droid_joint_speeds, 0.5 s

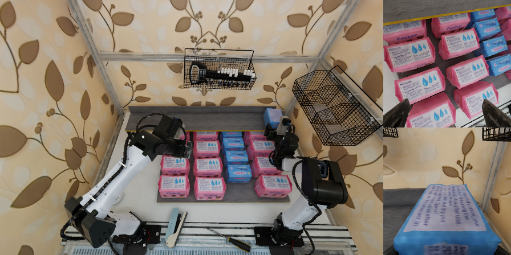R joints -8 100 42 57 -2 0, 485 -369 191, 99 -10 -2, -10 -99 0, 71. L joints -32 77 83 -62 3 -18, 279 121 262, 45 -34 -83, -30 -93 21, 92. Camera -123 69 882, 64 1 -77, 1 -100 0

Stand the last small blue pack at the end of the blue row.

[0.20, -0.44, -0.41, 0.01, 0.15, -0.54, 0.67, -0.07, 0.17, 0.24, -0.13, 0.01, -0.27, 0.00]
